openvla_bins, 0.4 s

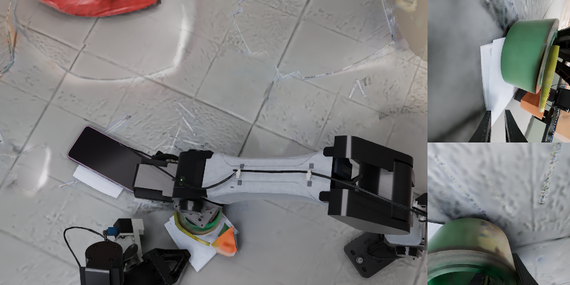R -9 106 925, 7 20 98, 58 -80 12, 24. L -59 212 902, 67 -27 69, 48 -55 -68, 17. Camera 950, 0 -27 -96

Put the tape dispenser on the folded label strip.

127 125 113 128 127 128 121 118 129 104 126 126 129 80
